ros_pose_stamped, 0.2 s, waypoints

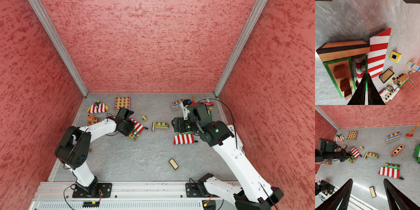R 258 -155 293, 61 37 -70, 27 -93 -25, 68. L 357 121 43, 35 -27 -90, 73 -53 44, 4. Camera -122 -36 893, 63 -1 -77, -1 -100 1
right_pose: {position: {x: 0.2575, y: -0.1548, z: 0.2929}, orientation: {x: -0.919, y: -0.085, z: -0.347, w: 0.168}}
right_gripper: {position: 0.0685}
left_pose: {position: {x: 0.3575, y: 0.1211, z: 0.0434}, orientation: {x: 0.868, y: 0.441, z: 0.095, w: 0.206}}
left_gripper: {position: 0.0037}

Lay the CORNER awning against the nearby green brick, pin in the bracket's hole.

right_pose: {position: {x: 0.2575, y: -0.1547, z: 0.2926}, orientation: {x: -0.919, y: -0.085, z: -0.347, w: 0.168}}
right_gripper: {position: 0.0691}
left_pose: {position: {x: 0.3598, y: 0.1230, z: 0.0415}, orientation: {x: 0.872, y: 0.435, z: 0.092, w: 0.205}}
left_gripper: {position: 0.0000}
